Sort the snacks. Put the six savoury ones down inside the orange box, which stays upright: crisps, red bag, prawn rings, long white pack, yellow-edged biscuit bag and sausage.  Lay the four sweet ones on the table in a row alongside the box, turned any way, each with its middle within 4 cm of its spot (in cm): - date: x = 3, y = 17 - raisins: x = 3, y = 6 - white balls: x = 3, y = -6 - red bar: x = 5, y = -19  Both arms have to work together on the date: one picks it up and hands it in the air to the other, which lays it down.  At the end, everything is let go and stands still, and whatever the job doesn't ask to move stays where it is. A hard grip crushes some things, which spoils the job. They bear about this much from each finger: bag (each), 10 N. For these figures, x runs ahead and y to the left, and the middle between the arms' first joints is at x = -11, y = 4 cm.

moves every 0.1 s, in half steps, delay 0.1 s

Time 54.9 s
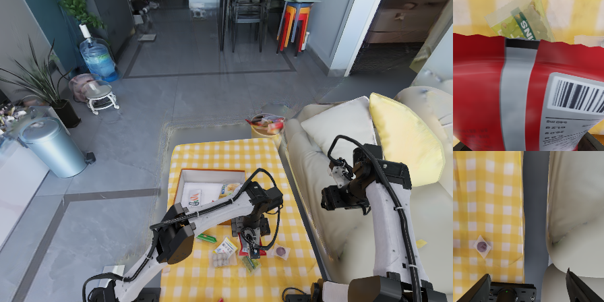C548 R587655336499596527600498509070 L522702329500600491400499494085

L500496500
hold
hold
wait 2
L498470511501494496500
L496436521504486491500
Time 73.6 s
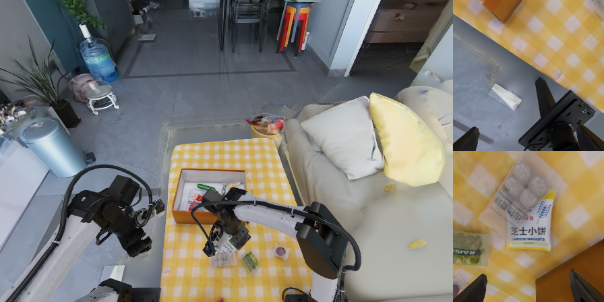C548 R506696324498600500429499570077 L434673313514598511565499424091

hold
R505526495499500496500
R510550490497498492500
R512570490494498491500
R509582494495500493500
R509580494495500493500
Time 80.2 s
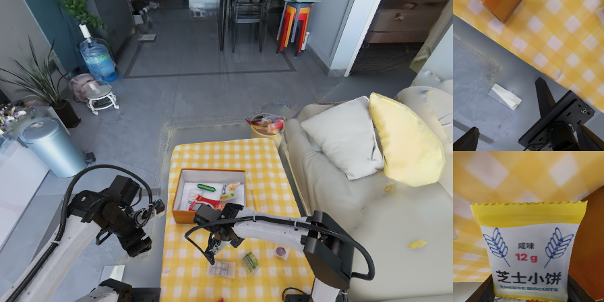C548 R507688332511590541428478566059 L434673313514598511565499424091

R453406567476562537500
R451442586466572537500
R455486598462578535500
R453506602462580537500
R451536602473578540500
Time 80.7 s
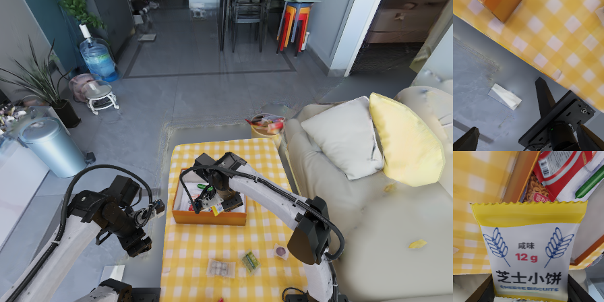C548 R503669353507597524470480593060 L434673313514598511565499424091

R452560604481578540500
R461598590486572535500
R466624581492570532500
R472632556494556523500
R478638526491542516500
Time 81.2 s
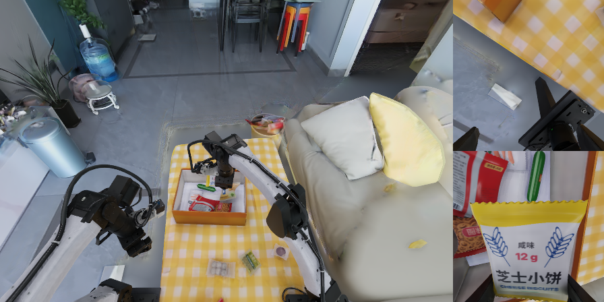C548 R498681377493596526518476595060 L434673313514598511565499424091

R482628503487526508500
R488608490487516504500
R490582488488510502500
R490570488488506502500
R490554490490504502516
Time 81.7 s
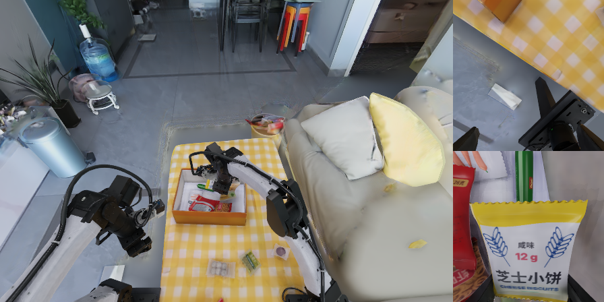C548 R497696379492596526529477593060 L434673313514598511565499424091

R488544490490502502516
R490542488490502502508
R490540488490502502500
R490542488490502502500
R490540488490502502500
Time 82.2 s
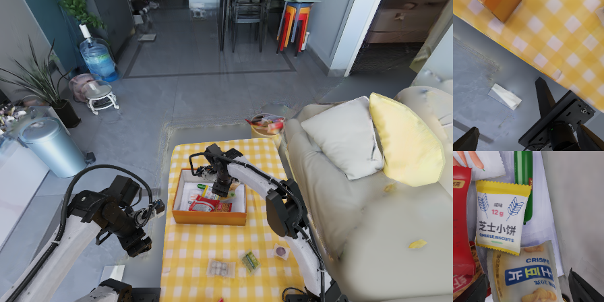C548 R497696379492596527529477593075 L434673313514598511565499424091

R490538488490502502500
R492538487490502502500
R492536487490502500500
R494530489492500499500
R497516494
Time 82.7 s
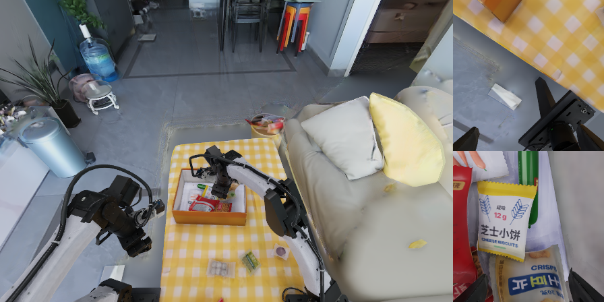C548 R496701378492597523531481593075 L434673313514598511565499424091

hold
R498496500
R498496500
R498496502
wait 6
R494468501504500501500
R490440500507498505500
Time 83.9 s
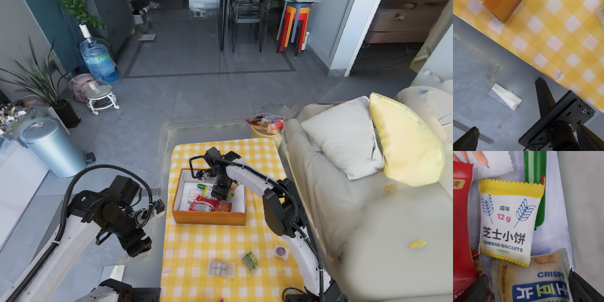C548 R496702377492597522531482593075 L434673313514598511565499424091

R490408488505498505500
R489384474505496505500
R491366437499494506495
R491356404495492507495
R489364374493490507500
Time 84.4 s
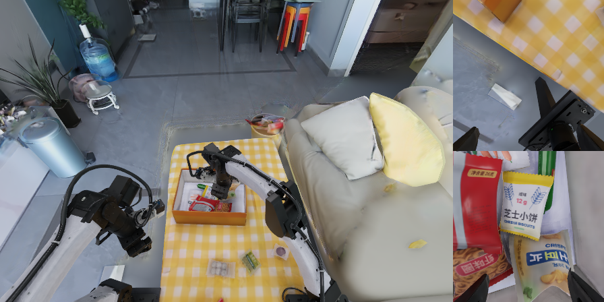C548 R497689368496599515527487595070 L434673313514598511565499424091

R485382358494490509500
R491430341493490505500
R502474329489490498500
R508512330489492494500
R505528338491494496500
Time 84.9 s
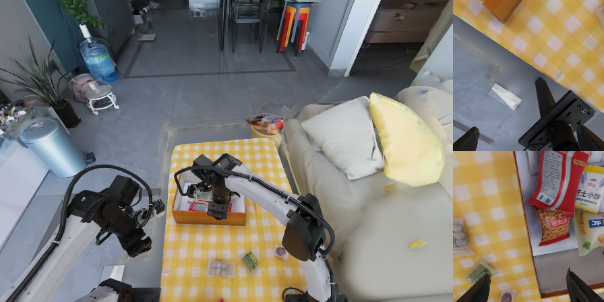C548 R495678336496600508516493598070 L434673313514598511565499424091

R509542346491496496500
R509550350491496496500
R509564372493500495500
R509574393493502493500
R505554440496506499500
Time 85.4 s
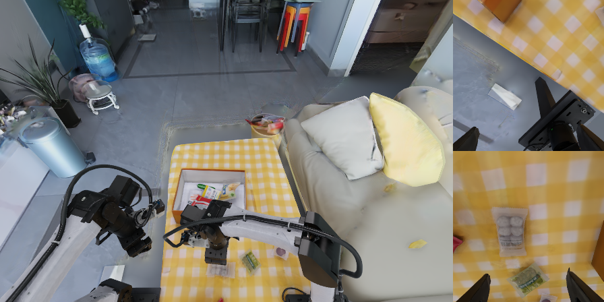C548 R495693307501600502509498600070 L434673313514598511565499424091

R500532478498510502500
R497510496501508504500
R504502497
R508500497
R508500499
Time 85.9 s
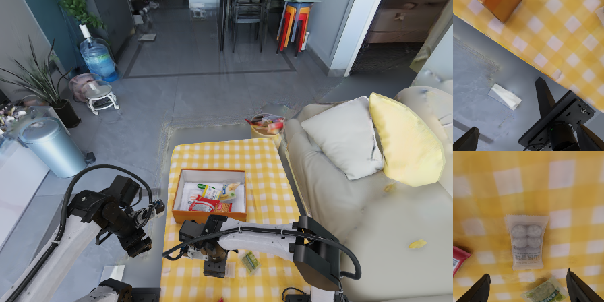C548 R494697304500600502512498599070 L434673313514598511565499424091

R506500499
R506498497
R504498497
R502496500
R502494500
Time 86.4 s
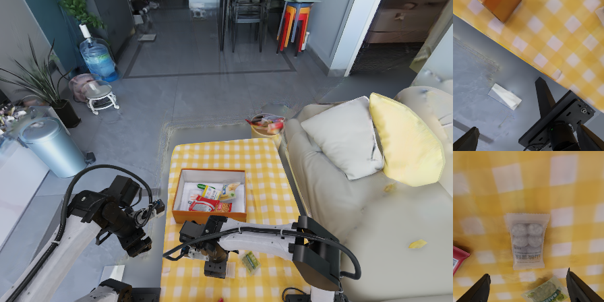C548 R495698304501600502512498599070 L434673313514598511565499424091

R500494500
R498494500
R498494500
R498496500
hold
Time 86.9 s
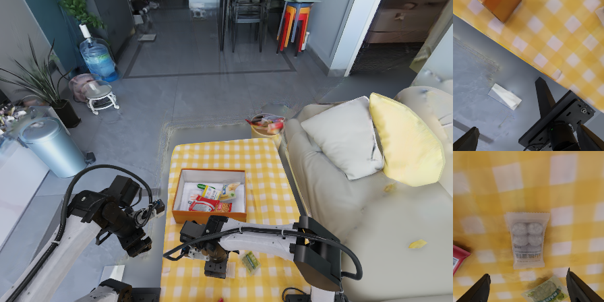C548 R495697304500600502512498599070 L434673313514598511565499424091

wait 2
R506524497498500498500
R513548496497500494500
R519568492497498492500
R515578493497498492500
R513576494497498492500
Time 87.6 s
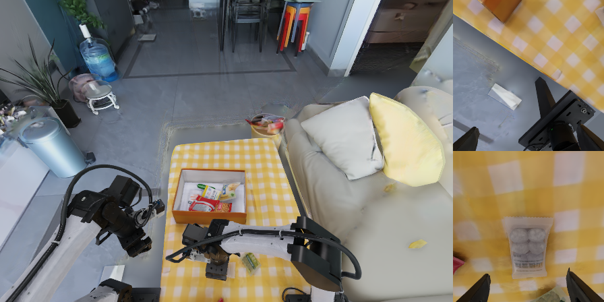C548 R495704304497600503512498599070 L434673313514598511565499424091

R513572494496498489500
R508554497497498492500
R498538500497498496500
R500528500497498496495
R506526497497498494495
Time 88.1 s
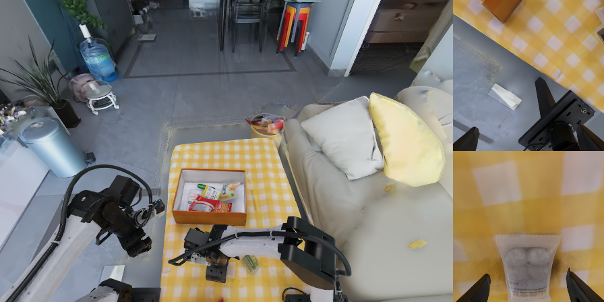C548 R494710304496600503513498599068 L434673313514598511565499424091

R509526496497498492495
R511526496496498491500
R511524496496498491500
R509524496496498491500
R508520499499498492500
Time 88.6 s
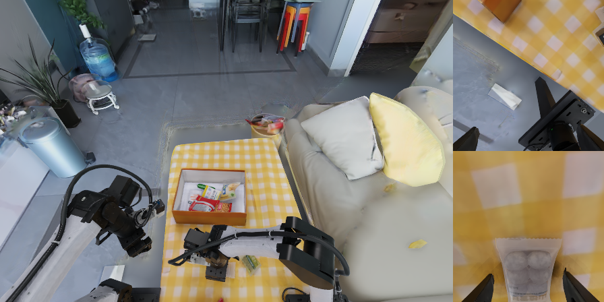C548 R494712304497600502512498599064 L434673313514598511565499424091

R506510499
R502504500
R502504500
R502504500
R502504500
R502504502
R502504502
R502504500
R502504500
R502504502
R502502502
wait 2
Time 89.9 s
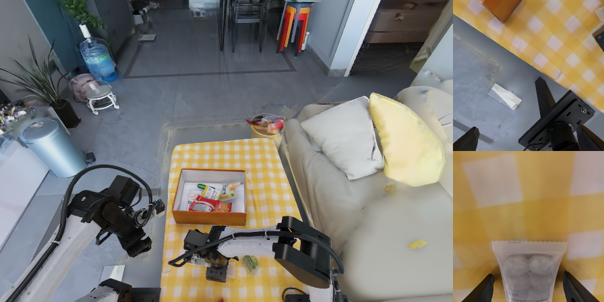C548 R495713304498600502512499599063 L434673313514598511565499424091

hold
R500502502500500500495
R500502502500500500495
R502502500498500500495
R502502498498500500495
R502502498498500500495
R502502498498502500495
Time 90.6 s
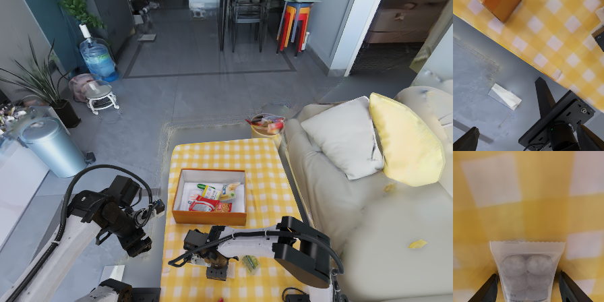C548 R495713304499600502511498599055 L434673313514598511565499424091

R502502498498502500495
R502502498498502500495
R502502498498502500508
R502502498
R494484499501502504500
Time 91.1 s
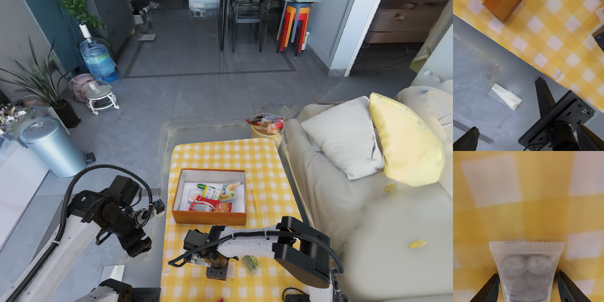C548 R495713304499600502511498599054 L434673313514598511565499424091

R486466502501502506500
R486440502501500508500
R483412505502500510500
R479408506502500512500
R481412506504502511500
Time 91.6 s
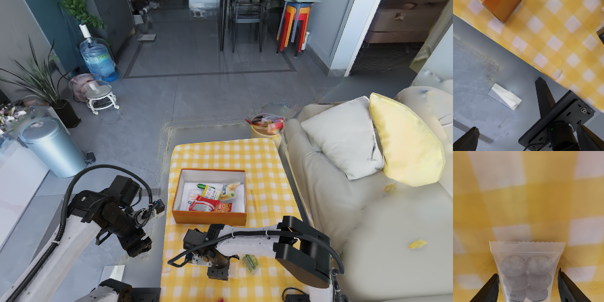C548 R497708303505600500511500599054 L434673313514598511565499424091

R481428506504502513500
R479444508505502515500
R477450508505500517500
R477450508505500517500
R477450508505500517500
R477450508505502517500
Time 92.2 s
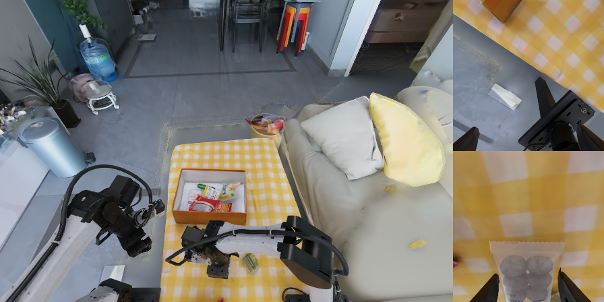C548 R497705303506600499511500599054 L434673313514598511565499424091

R479458508505502515500
R487474504504502509500
R496492501
hold
hold
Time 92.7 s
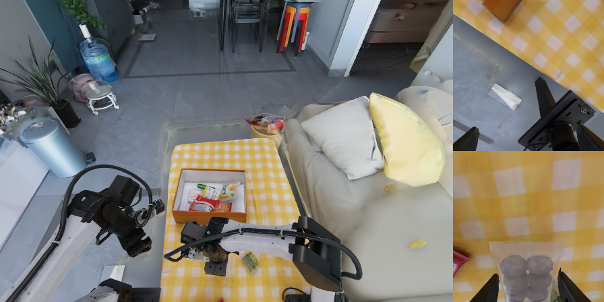C548 R494699304498600502511499599054 L434673313514598511565499424091

R522486508500504500500 L524510496498502500495
R541472515500508500500 L549520491494504503495
R587472533502512502500 L596526491494486503495
R629486540502514500500 L625530496497464505495
R657506545502516498500 L637532493497434507495
R659514546502512498500 L637530495495412507495
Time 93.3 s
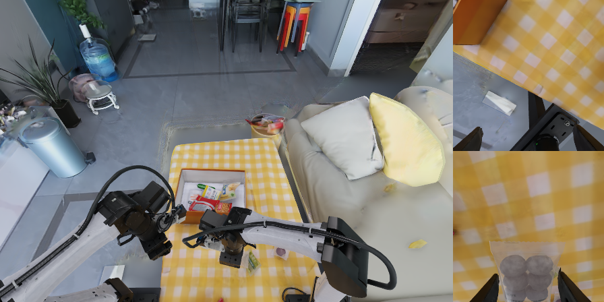C548 R513693311496600503524498597054 L455678309512599505564496423083

R657520547500510498500 L639520505499398506495
R653522549500506498500 L642514509503394504495
R649526550497504496500 L644516508502392502495
R647528551495500493500 L644516508502392500495
R633526551493496493500 L645518506502394498495
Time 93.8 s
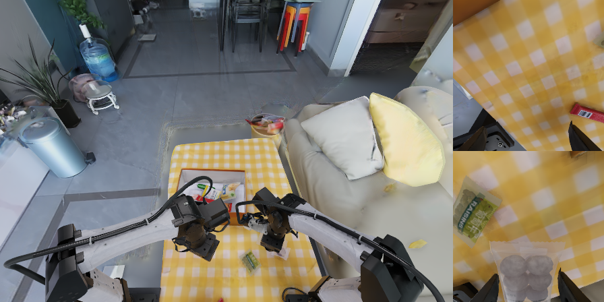C548 R546694324497600505543497590054 L486684307502600504595499469074

R621522551493490493500 L643520503499396496495
R587520531493484493500 L640522499499398494495
R557518520493480495500 L637526493495400495495
R524510510497480496500 L622540490493410495495
R509510504497484496500 L608554489493418495495
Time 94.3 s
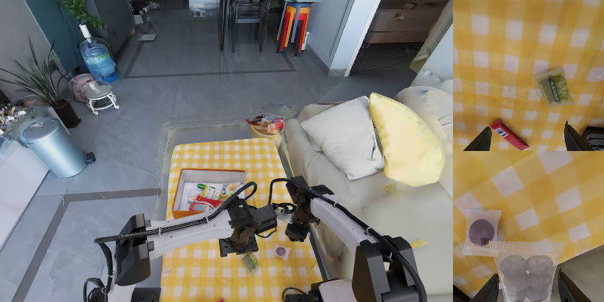C548 R563696330499600502542498591054 L517689308502600504596497527065

R502510502497488496500 L562558493494440499495
R502510502498490498500 L526556499496458501500
R502510502498492498500 L511532502498476500500
R502510502498494498500 L500522502498486502500
R502510502 L498520500499494504500
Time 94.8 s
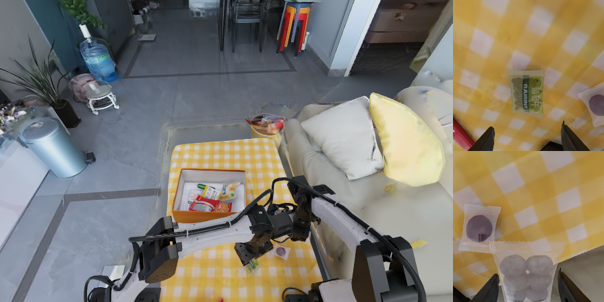C548 R563696330499600502538498592054 L525696307502600501586497550061

R500510502 L498520500
R502508500 L498520500
R502506500 L498518500
R502504500 L498516500
L498510500
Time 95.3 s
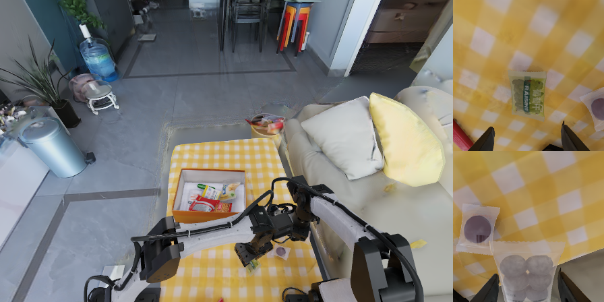C548 R563697331499600502537499593054 L524698307501600501586499552061

L498506500
hold
hold
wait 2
L499518496
L499536492
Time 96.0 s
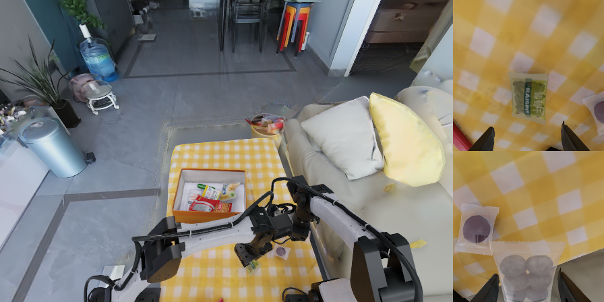C548 R564697331499600502537499593054 L525700307501600501586499552061

L495556493
L497564492501498504500
L497558492
L497550494
L499532496500500500500
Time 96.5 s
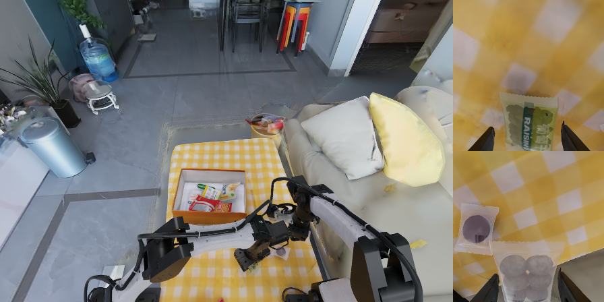C548 R564697331499600502537499593054 L524712307500600500585500553061

L504520499
L504510497502502500495
L502504498502502500495
L502502498502502500495
L501500496502502500495
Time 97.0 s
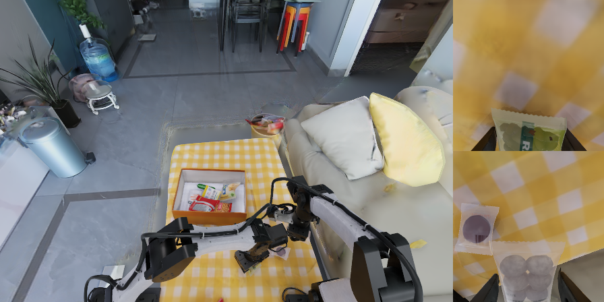C548 R564697331499600501537499593054 L524715307501600501585499553056

L499498496500502500495
L499498496500502502495
L499498496500502502495
L502498498502502500495
L500498500502500500495
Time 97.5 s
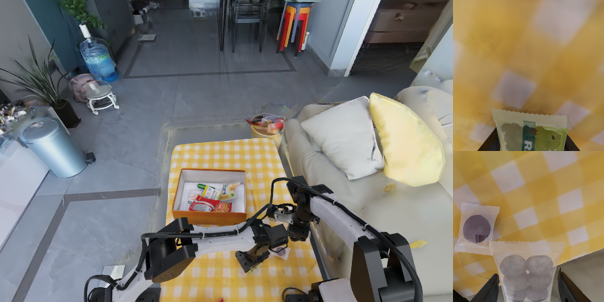C548 R564697331499600501537499593054 L525715307501600501585498553047

L498498500500500500495
L498498500500500500495
L498498500500500500495
L498498500500500500495
L498498500500500500495
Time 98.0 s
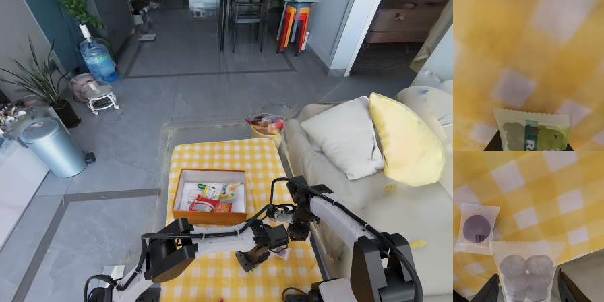C548 R564697331500600501537499593054 L525715307501600501585498553040

L498498500500500500495
L500498500500500500495
L500498500500500500495
L498498500500500500495
L507480503501500496508
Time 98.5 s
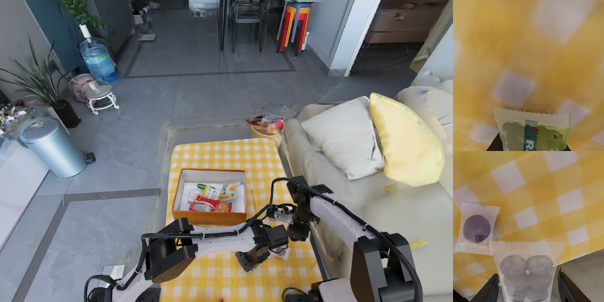C548 R564697331500600501537499593054 L525715307501600501585498553037

L513460504503500493500
L513434504503500493500
L516406507503500491500
L524404508504500487500
L522414508504500489500
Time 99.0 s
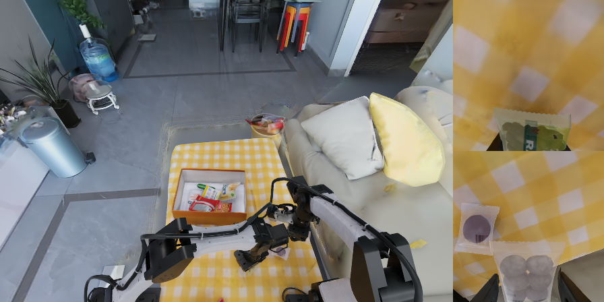C548 R564697331500600501537499593054 L523710306496600500585503553037

L518434507504500489500
L522450508504500487500
L522458508504500487500
L522458508504500487500
L522460508506500487500
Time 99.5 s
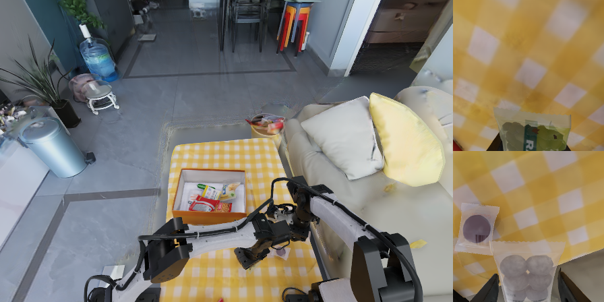C548 R564697331500600501537499593054 L522706306495600499585504553037

L522460508504500487500
L518466507504500489500
L513474504503500491500
L504486501
hold
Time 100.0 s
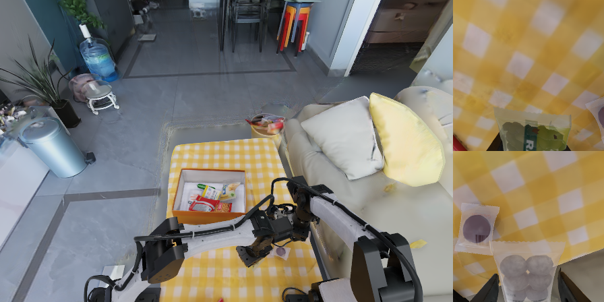C548 R564697331500600501537499593054 L525701307501600501585499553037

hold
hold
L485482505502498500500
L471462509502496498500
L420458506502496500500
L370470503503494504500
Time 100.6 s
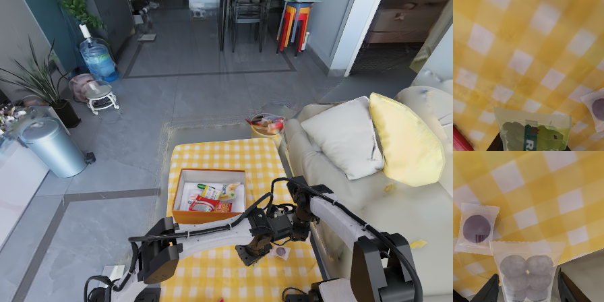C548 R564697331500600501537499593054 L521695306503600502585496553037

L343510506501496508500
L343542508501498508500
L376590510496502513500
L409620512493506516500
L448618505492508514500
